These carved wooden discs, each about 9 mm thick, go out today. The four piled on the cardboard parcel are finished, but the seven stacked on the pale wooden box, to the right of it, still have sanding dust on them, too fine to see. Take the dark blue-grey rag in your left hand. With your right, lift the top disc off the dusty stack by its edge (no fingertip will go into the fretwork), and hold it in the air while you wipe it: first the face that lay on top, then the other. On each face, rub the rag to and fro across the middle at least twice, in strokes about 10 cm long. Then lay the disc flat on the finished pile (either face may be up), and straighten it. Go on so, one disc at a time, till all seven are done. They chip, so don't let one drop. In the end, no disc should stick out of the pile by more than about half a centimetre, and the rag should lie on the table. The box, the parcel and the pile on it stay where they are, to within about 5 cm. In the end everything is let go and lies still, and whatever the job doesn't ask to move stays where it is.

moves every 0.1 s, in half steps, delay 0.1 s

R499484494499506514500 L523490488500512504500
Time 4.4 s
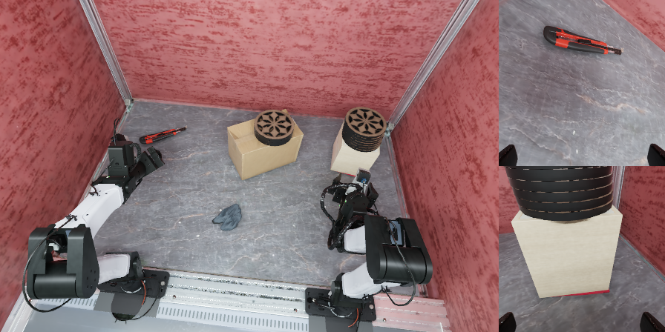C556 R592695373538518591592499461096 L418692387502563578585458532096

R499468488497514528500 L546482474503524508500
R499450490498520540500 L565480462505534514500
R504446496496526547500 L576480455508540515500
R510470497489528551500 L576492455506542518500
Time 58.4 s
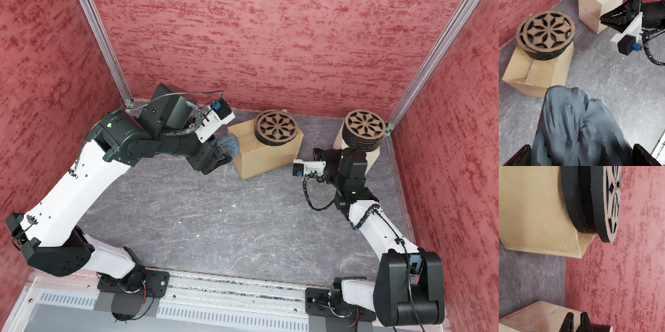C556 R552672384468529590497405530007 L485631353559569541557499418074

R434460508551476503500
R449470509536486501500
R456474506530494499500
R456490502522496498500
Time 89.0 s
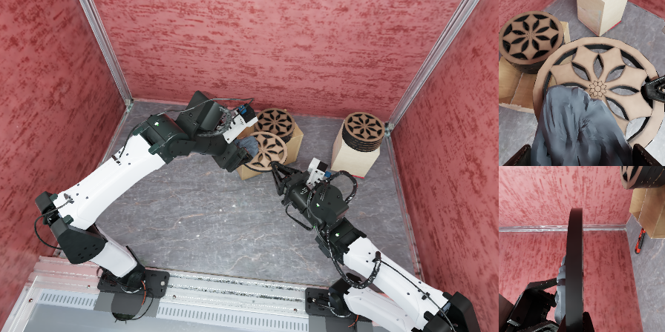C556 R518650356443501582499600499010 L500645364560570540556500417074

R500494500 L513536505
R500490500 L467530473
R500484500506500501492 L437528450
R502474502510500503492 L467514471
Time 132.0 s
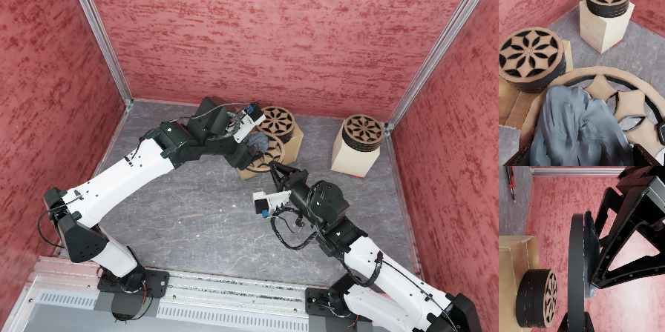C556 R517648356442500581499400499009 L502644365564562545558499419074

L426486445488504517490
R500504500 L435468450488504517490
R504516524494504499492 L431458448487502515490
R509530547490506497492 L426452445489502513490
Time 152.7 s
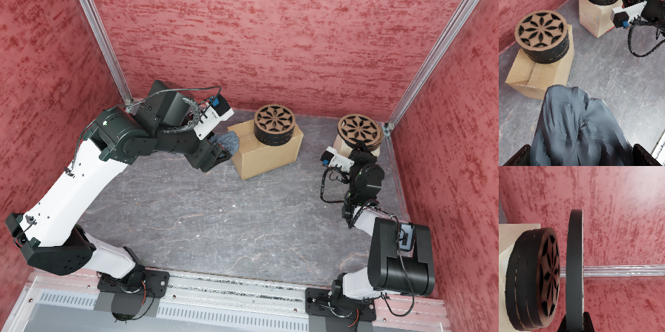C556 R588665389519498598499400498009 L485628353560568541557499418074

R434484458492480501492 L496502496
R430490457492478501492 L498500496
R424492457492474501492
R422494459492474501492
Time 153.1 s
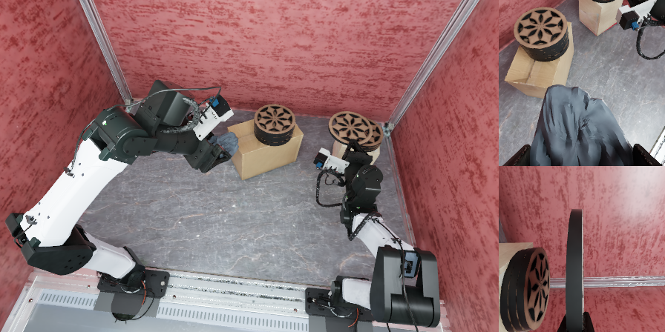C556 R578659384509497600500400497009 L485628353560569541557499418074

R424498459492472501492
R422498457492472501492
R424500457492472501492
R422500457492474501492
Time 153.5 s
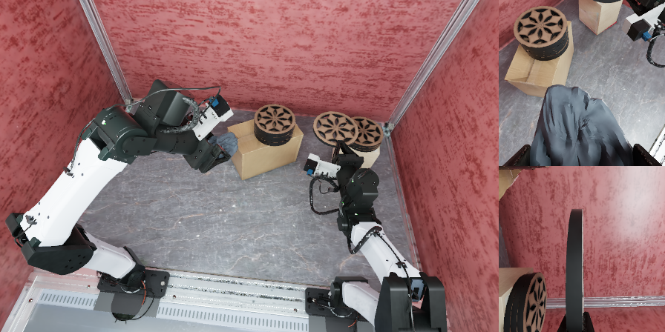C556 R566654378494497600500400497009 L484628353559570540557499418074

R424500457492474501492
R424502457492474501492
R426498459494474501492
R426494459496474500492
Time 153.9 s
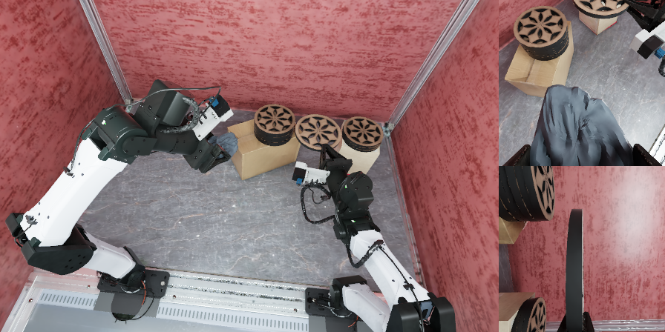C556 R553652373480498598500400498009 L484628353559570540557499418074

R426490459496474500492
R428484459498474500492
R428478459500476500492
R428470461502476500492
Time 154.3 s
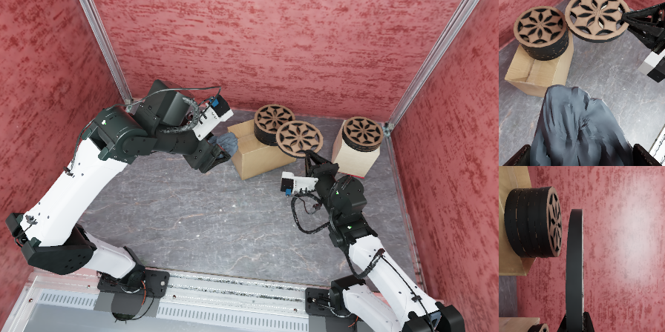C556 R540652367466501594500400501009 L484628353559570540557499418074

R430464461502476502492
R457468472504486502492
R463472473504488502492
R465474475502488502492
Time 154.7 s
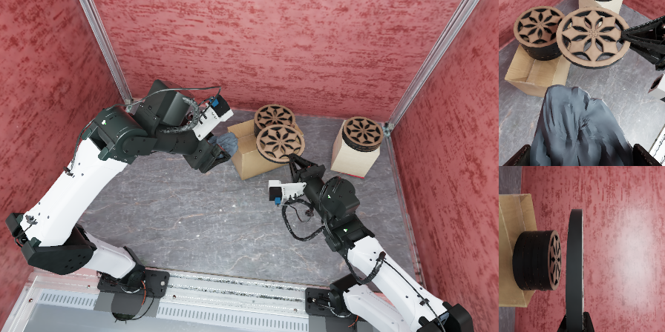C556 R530650362454501589500400501009 L484628353559570540557499418074

R463472473504488502492
R478472482504492502492
R483474486504496502492
R485476485504496502492
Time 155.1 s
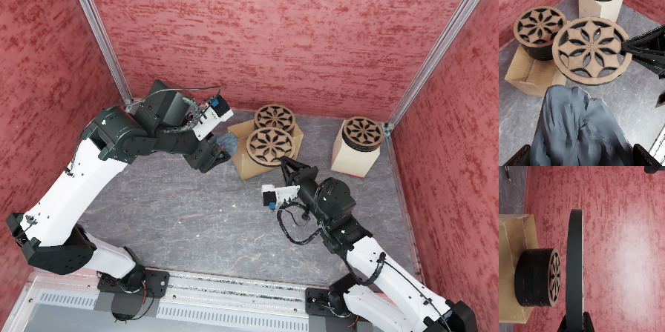C556 R524648359448501586499400501009 L484628353559570540557499418074

R480476484504494502492
R485478487
R489480491504498502492
R489480491504498502492
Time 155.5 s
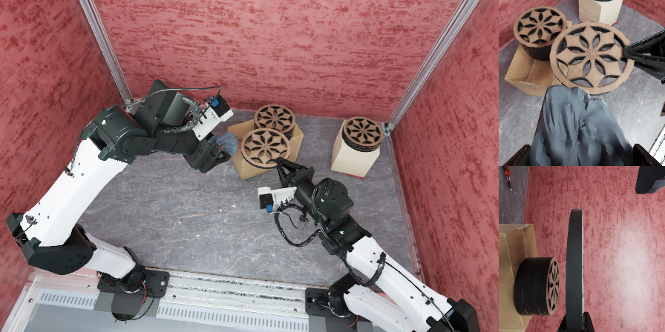C556 R521647357445501583500400501009 L484628353559570540557499418074

R489480491502498502492
R491480491504498502492
R495480494
R500484498
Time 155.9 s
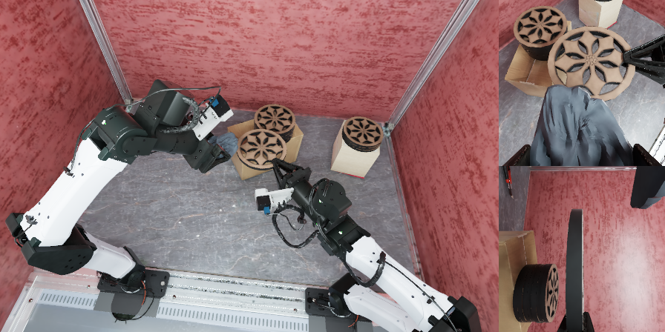C556 R519647356443501582500400501009 L484628353559570540557499418074

R502484498
R504482498
R504480498
R504480498
R504482498
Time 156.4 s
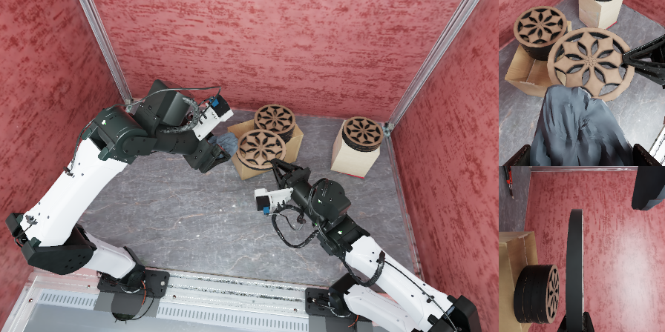C556 R518646356443501582500400501009 L484628353559570540557499418074

R504486498
R504492498
R502494498
hold
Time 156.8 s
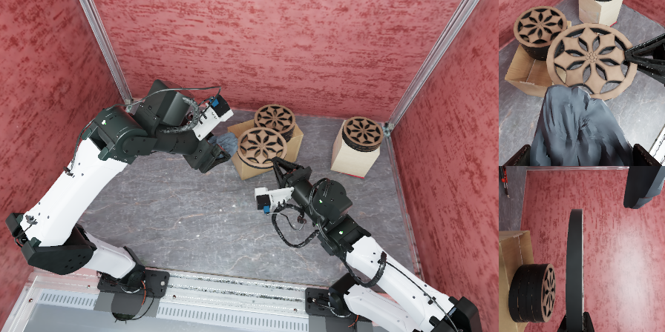C556 R519645356444499583501400499009 L484628353559570540557499418074

hold
hold
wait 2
L519516514
L541534528502502500490
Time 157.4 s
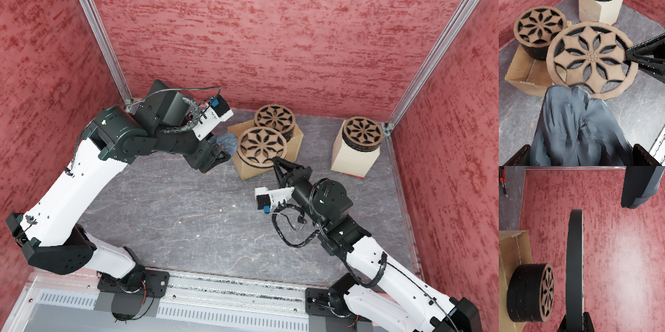C556 R519644356444499583500400499009 L485628353560569541557499418074

L547544534
L558554539
L564552540
L566546542
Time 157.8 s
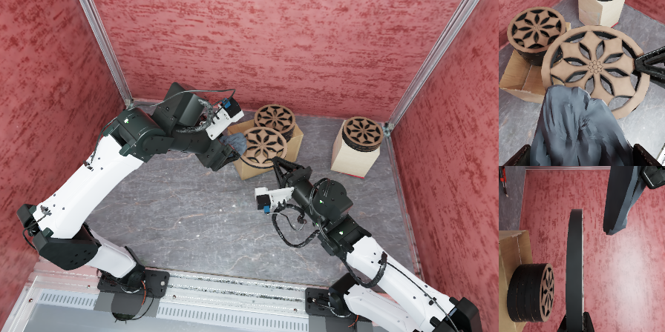C556 R519645356444499583500400499009 L492635359560570540556499417074

L566552544
L565554546
L554546537
L509538505
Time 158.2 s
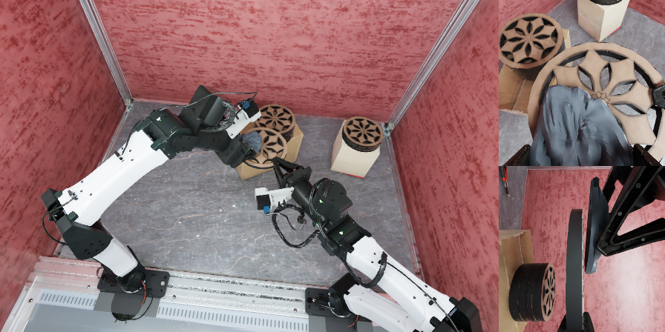C556 R519646356444501583499400500009 L502641366560568541556500417074

R500492500 L465536473
R500488500 L433534450496498504490
R500480500507500505492 L463522469495498507490
R502478500507500505492 L508518499493500507490
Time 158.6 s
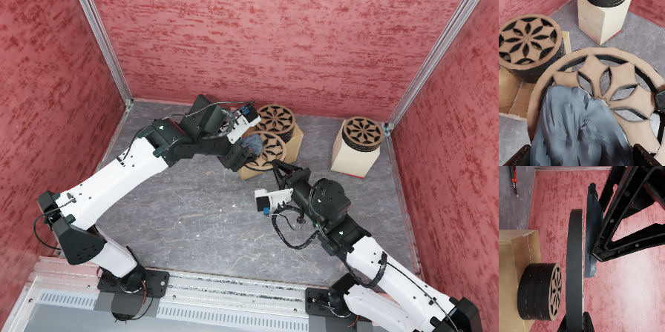C556 R519647356443502582498400502009 L499643362562566543556500417074

R502484500505500506492 L549522529493500509490
R502490500 L563528544491498509490
R500492500 L566530542491498509490
R500492500 L564530538491498509490
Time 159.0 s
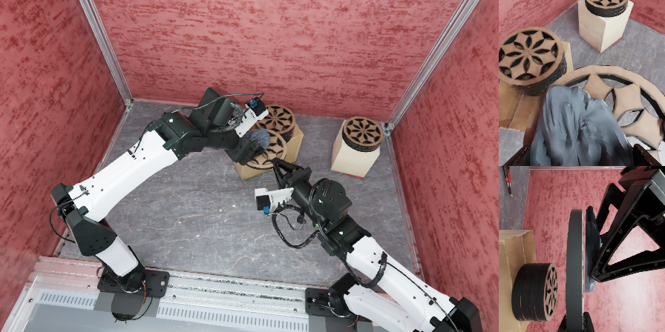C556 R519646356444501583499400501009 L509642370563565543556500417074

R500494498 L562532538491498511490
R498494498 L562534536491498511490
R498496498 L560538536489498513490
L508540503489498513490
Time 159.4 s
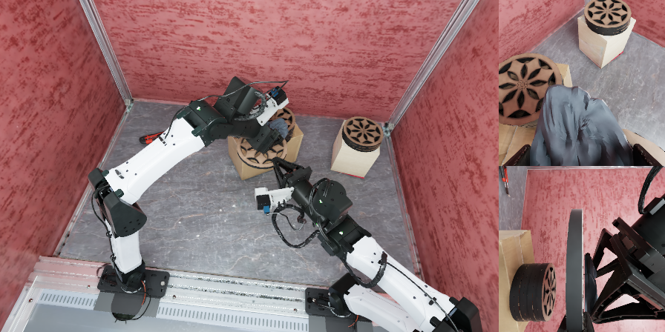C556 R519645356444500583500400500009 L522641379564564543556500417074

L459544470489498515490
L420542441489498515490
R502490500 L405534429489500513490
R506488503506504501492 L403532429489500513490
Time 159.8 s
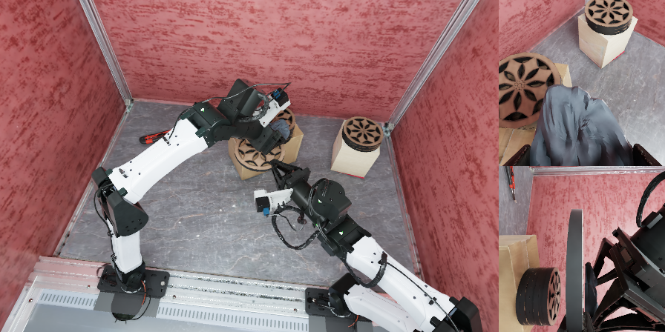C556 R518646355441502581500400502009 L516643375563564543557500418074

R506490503506504499492 L407536435491500513490
R504492504504504500492 L408538437491500513490
R504494504 L406542439489500513490
R504494504 L406544437489502515490
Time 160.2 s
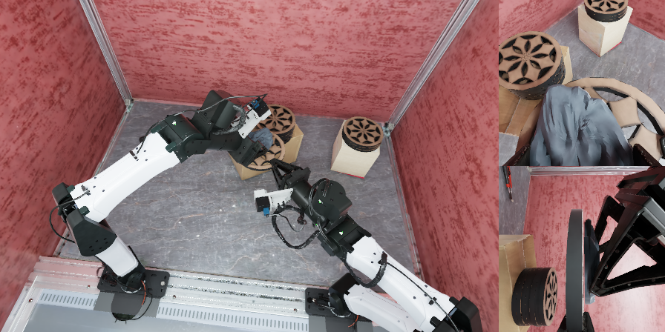C556 R518646355442500581499400500009 L504642366563563545558500418074

R504496504 L455540468489502515490
R504498502 L504538500489504515490
L543538526488504517490
R498504498 L560540538488504517490
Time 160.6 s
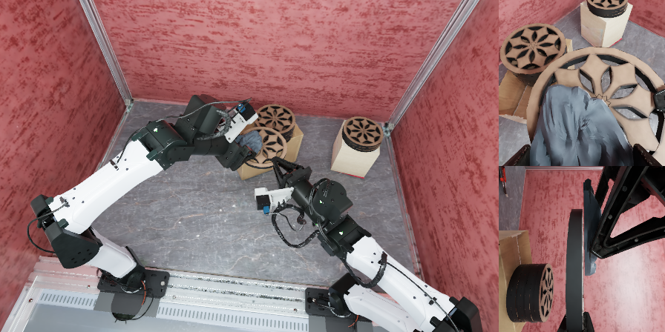C556 R519644356445499584500400498009 L503640366563563545558500419074

R491504495498494500492 L562542538487502515490
R491504495498494500492 L559542530487502515490
R491504495498494500492 L559544528487502515490
R491504495498494500492 L561544530487502515490
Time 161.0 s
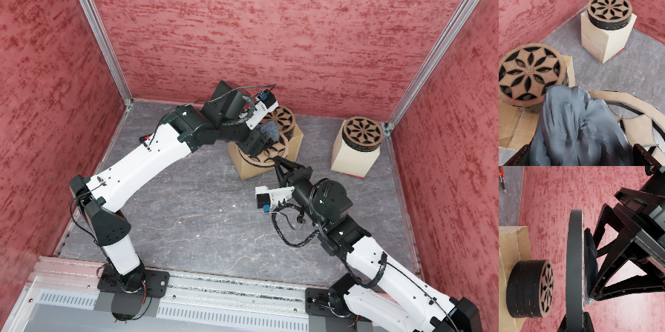C556 R520644356445499584500400499009 L515640375563564544557500418074

R493504495 L559546532487500513490
R494504497 L512546499487500513490
R498504498 L461548466487500513490
L424546439487500515490
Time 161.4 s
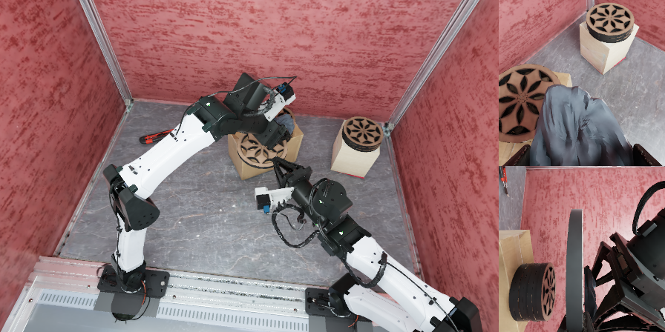C556 R518646356442501582500400502009 L522642380563564544557500418074

R502492502 L409536428489500513490
R509488505506506499492 L405534429489500513490
R509490505506506499492 L409536432491502513490
R509492505504506500492 L409536434489502513490
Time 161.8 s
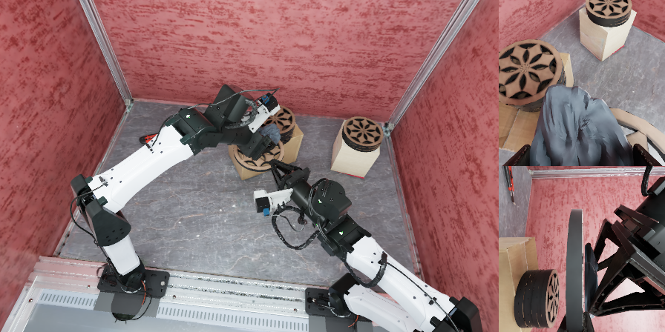C556 R517646355440501580500400501009 L510642370563564544558500418074

R509494505504506500492 L407536435489502513490
R509496505502506502492 L405536435489502515490
R506498503 L410500436489504515490
R504502502 L414466438487504515490
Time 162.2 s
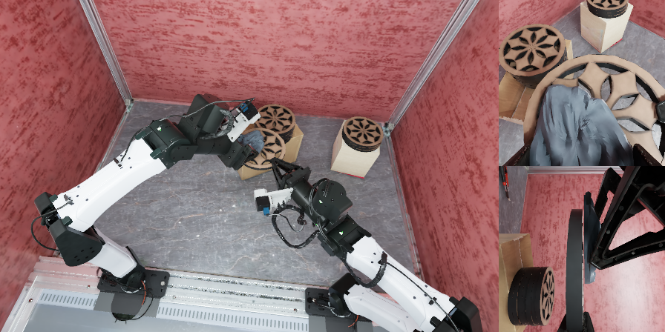C556 R518644355442498582500400498009 L499640363563563545558500419074

R500508502 L411442434487504515490
R498520500492498497492 L405428427489504513490
R494536503485496493492 L424456437489504511490
R492544503483496492492 L447488451491504511490
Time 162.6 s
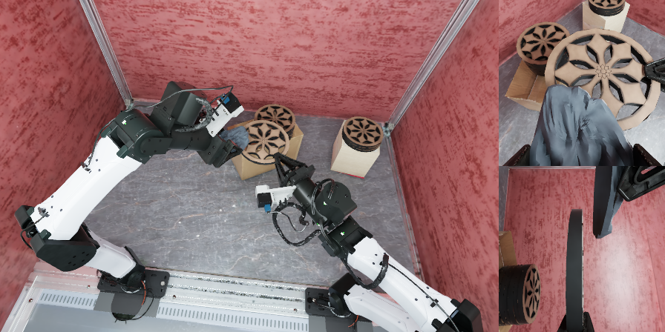C556 R519639355444491583504400492009 L488626357562565545559501419074

R490544503485496491492 L468514465489504511490
R490540501487496491492 L482520476491504509490
R492534501489496491492 L486514481495504507490
R494526499491498495492 L491510485496504504490
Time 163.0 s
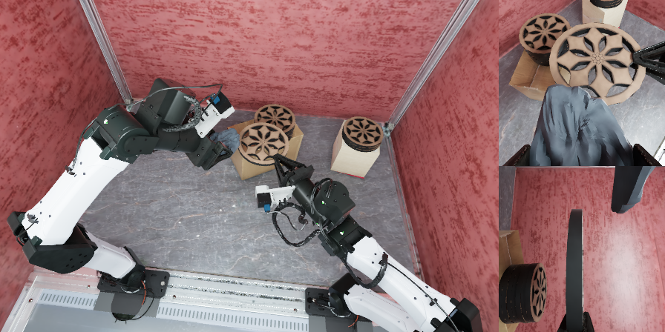C556 R519643356444496583502400497009 L485627354559568543559500419074

R496516498496498496492 L491506487
R498508498 L493504491
R500504500 L495500492
L496500496
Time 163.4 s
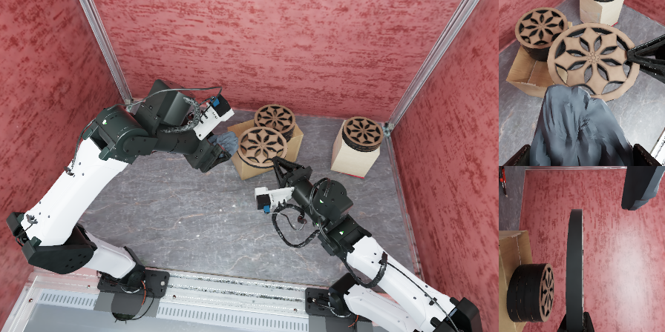C556 R519644356443499582501400499009 L484628352559569541557500418074

hold
L500504502
L500504502
hold
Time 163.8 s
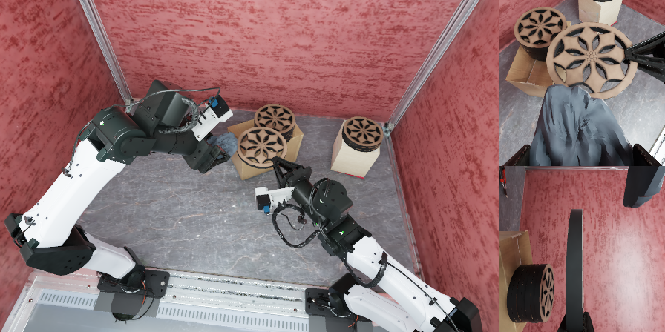C556 R519644356443499582501400499009 L484628352559570541557500418074

hold
hold
R500502500475500537492
R500502500449498573492
R500502500428498605492
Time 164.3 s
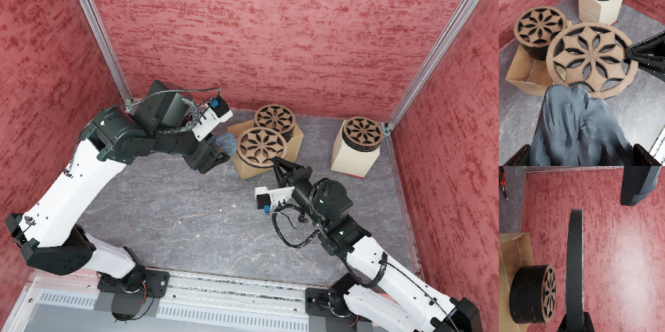C556 R519644356443499582512401507009 L484628352559570541557500418074

R500502500417498622492
R500502500412496629492
R502502502408498633492
R502502502407498636492
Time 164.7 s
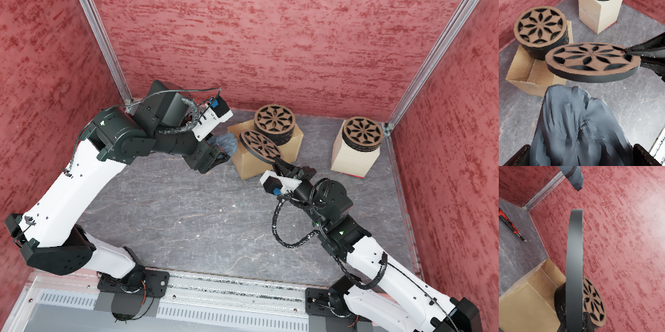C556 R519645356443499582562433542009 L484628352559570541557500418074

R500502500407496638492
R500502500405498638492
R500502500405498638492
R500502500405498638492
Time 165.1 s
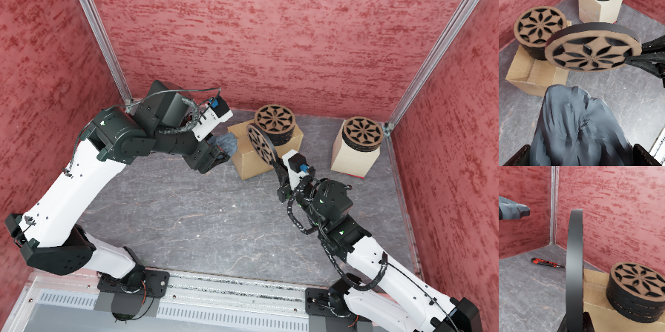C556 R518645356443499582582506557009 L484628352559570541557500418074

R502502502407498638492
R502502502407498638492
R502502502407498638492
R502502502407498636492
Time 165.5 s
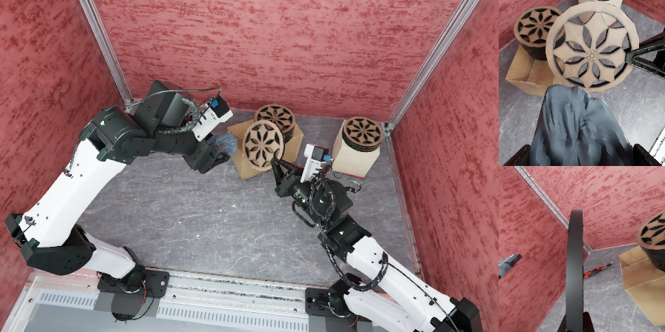C556 R518645355443499582554575538009 L484628352559570541557500418074

R502502502407498636492
R502502502433498599492 L522516516
R500502500458500560492 L543532530
R500502500479500530492 L558542541
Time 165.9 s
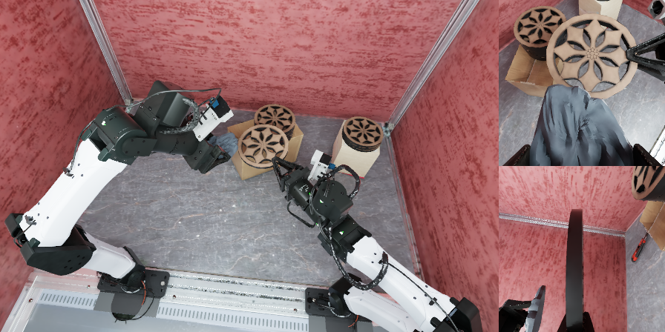C556 R518644355443499582506600505009 L485630353559570541557500418074

R500502500489500515492 L571546549
R502502502497502506492 L579546553
L579544551
L577544549
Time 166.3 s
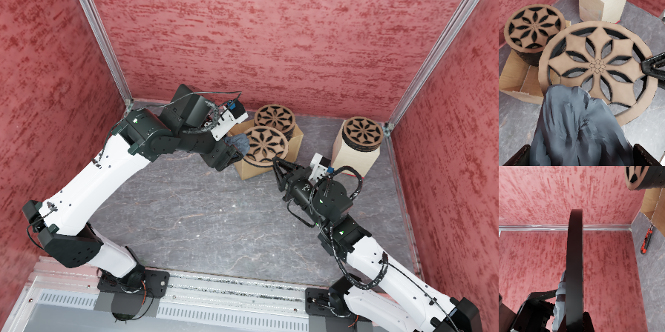C556 R518645355443500582499600500009 L495638360558571540557500418074

L575546549
L564538540
R502492500 L521534508
R502486500 L478530478
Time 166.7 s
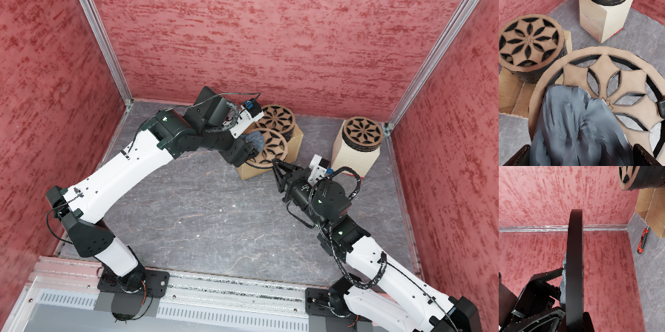C556 R518647356444502583500600498009 L503643367560568542557500418074

R502484498 L445530455
R502474498508500503492 L473516474
R502472498508500503492 L518512504494502505490
R502476498506500503492 L560514534495502507490
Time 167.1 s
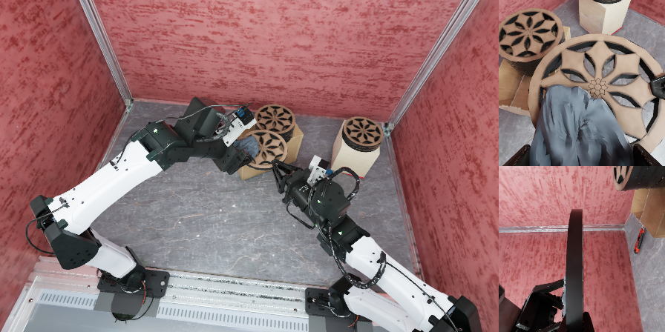C556 R518647356443502582501600498009 L499643363561566543557500418074

R502480500 L577518549493500507490
R502482498 L579520549493500507490
R500482498 L576520541493500507490
R500484498 L574522539493500507490
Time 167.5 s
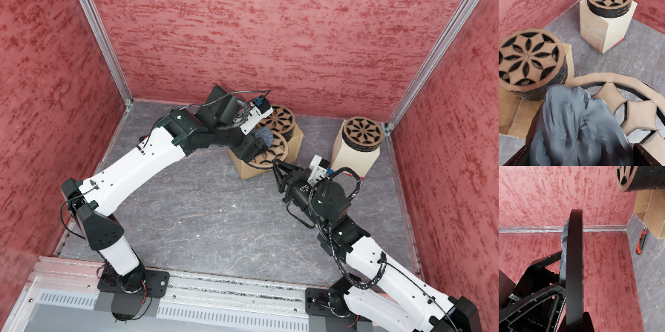C556 R518647355444501583500600499009 L512643373562566543557500418074

R498488500 L572526537493500509490
R498492500 L570532537491498511490
R498496500 L520536504491498513490
L471542471489498513490
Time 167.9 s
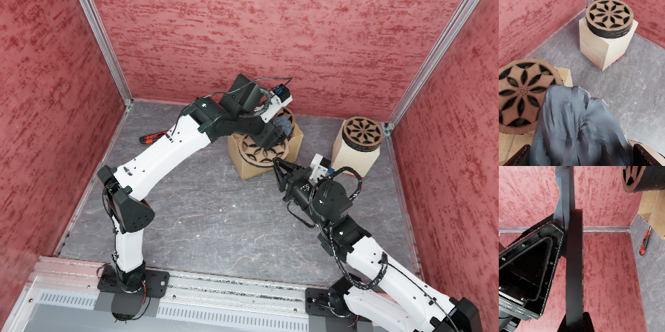C556 R518645356444500583500600499009 L523642381563564543557500418074

L432540444489500513490
R500488500 L417530434491500511490
R502482502506502503492 L415528432491502511490
R504484504506502503492 L419530435493502511490
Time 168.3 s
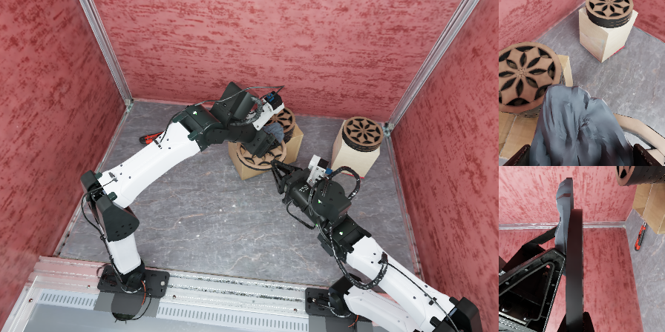C556 R517647355442503581501600497009 L513643372562565543558499418074

R504486504506502501492 L420532441493502513490
R504488502 L418536442491502513490
R504490502 L418538442491502513490
R504494502 L465536471489504515490
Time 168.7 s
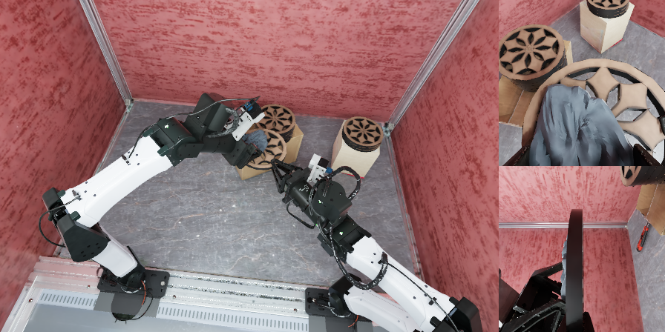C556 R517646355442501581501600500009 L501642364563563545558499419074

R504494502 L514532503489504515490
R502500502 L555534531490504517490
R498504500 L570540541488504517490
R491506495 L572542541487502515490
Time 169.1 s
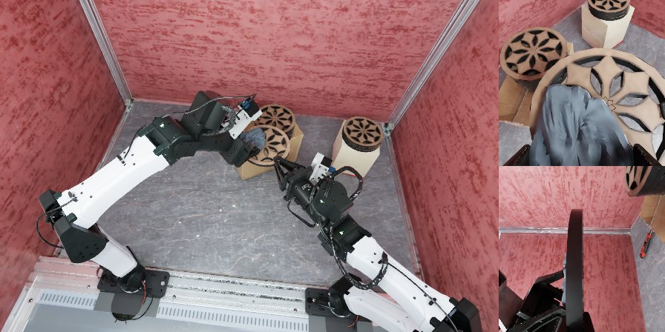C556 R519644356445499584500600501009 L506640369563563545558500419074

R491506495496494500492 L570542535487504515490
R491506495496494500492 L572544533487502515490
R491506495 L572546533487502515490
R494506497 L572548533487502515490
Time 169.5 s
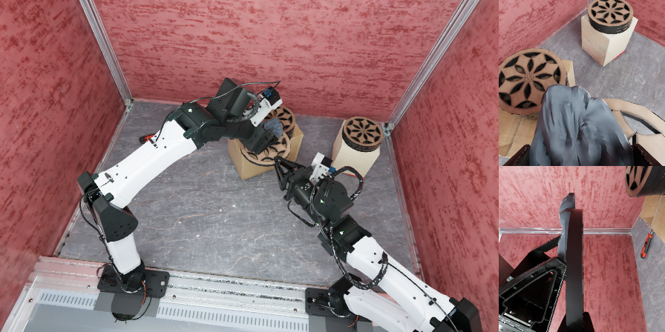C556 R519644356445499583500600501009 L518640378563563545558500418074

R496506496 L522548500487502515490
R498506498 L471550469487500515490
R498504498 L434548442487500513490
R502494502 L417534432489500513490
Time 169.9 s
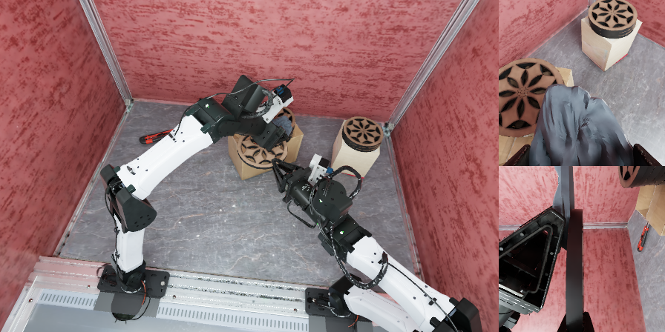C556 R517647354440503580500600497009 L519643378562565544558500418074

R509488507506508501492 L415530432491502511490
R511490507506508499492 L421532435491502511490
R511492507506508499492 L420534437491502511490
R509492507504508500492 L420532439491502513490
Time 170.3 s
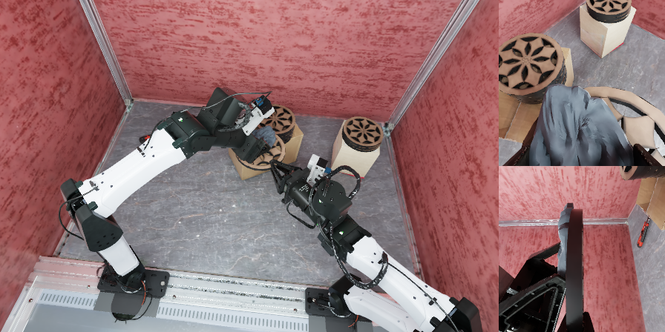C556 R517646354440501580501600499009 L507642368563564545558500419074

R509494505502506502492 L418532440489504513490
R504496504 L429510447489504515490
L437488452490504517490
R500506500 L447470455487504515490
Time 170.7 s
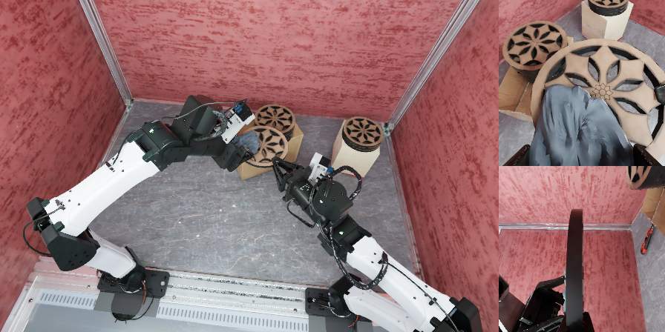C556 R518643355443498582499600503009 L497639362563563545558500419074

R504518524494504499492 L443460451487504513490
R510532545492508497492 L437456448489504513490
R514548567487510493492 L435456446491504511490
R509558551483506492492 L449468453493504509490
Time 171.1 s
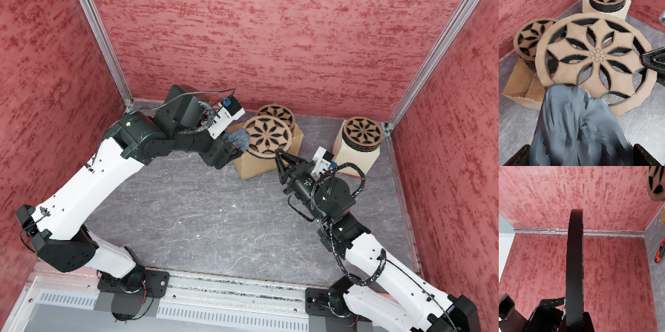C556 R521639361448491585496600508009 L489631357560567544559500419074

R507564556481504492492 L467480465495506507490
R506566562483506492492 L482496476494506505490
R507568568481506492492 L491502485496504504490
R507578570481506492492 L495500488
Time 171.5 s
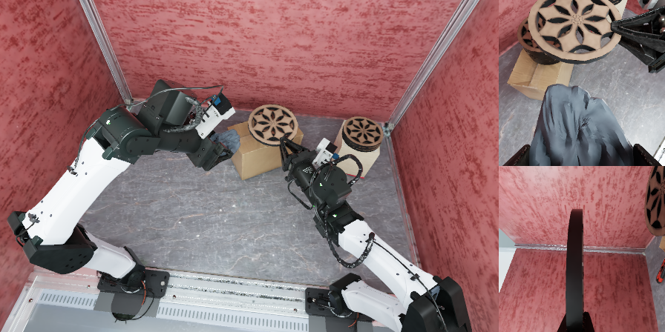C556 R524640371455491589496600508009 L485629354559569542559499419074

R511576571481506492492 L497498488
R510572565483506494492 L499496490
R510580565483506494492 L499492492
R508584560483506494492 L500492496
